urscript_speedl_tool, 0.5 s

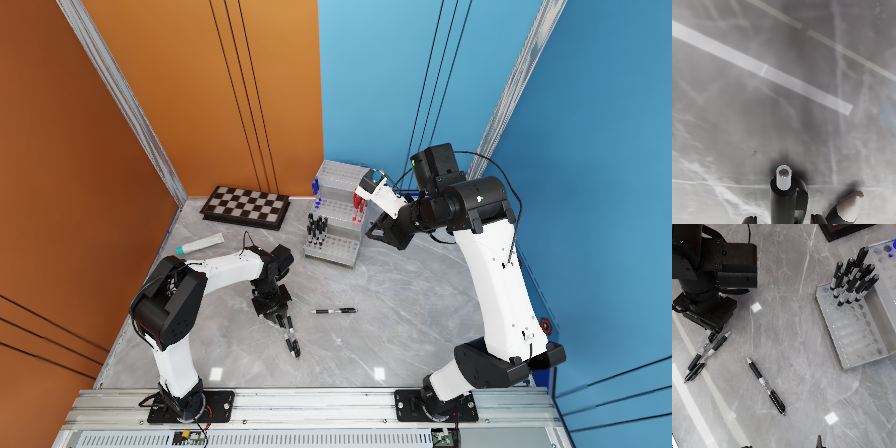R 81 481 390, -57 74 36, 56 3 83, 27. L -173 854 354, 13 96 -23, 88 0 47, 24. Camera 878, 0 76 65, 100 0 0

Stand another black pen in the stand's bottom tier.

speedl(in_tool([0.000, 0.000, 0.000, 0.00, 0.00, 0.00]), a=5) # right
rq_move(181) # right
speedl(in_tool([0.000, 0.000, 0.000, 0.00, 0.00, 0.00]), a=5) # left
rq_move(189) # left
